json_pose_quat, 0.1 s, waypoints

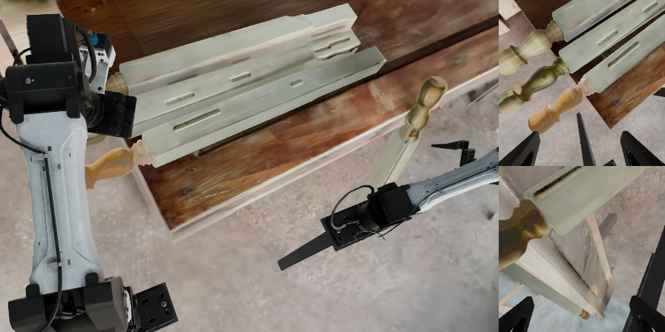R 68 -581 -9, 63 41 -66, -78 28 -56, 95. L 313 203 266, 31 -28 -91, -51 -86 9, 79. Camera -47 214 896, 28 -30 -91, -39 -90 18
{"right": {"position": [0.068, -0.581, -0.009], "rotation": [0.406, -0.597, 0.690, -0.055], "gripper": 0.095}, "left": {"position": [0.313, 0.203, 0.266], "rotation": [0.098, 0.945, -0.248, 0.188], "gripper": 0.079}}

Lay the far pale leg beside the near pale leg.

{"right": {"position": [0.061, -0.598, -0.071], "rotation": [0.462, -0.467, 0.753, -0.034]}, "left": {"position": [0.294, 0.295, 0.290], "rotation": [0.025, 0.973, -0.087, 0.213], "gripper": 0.078}}
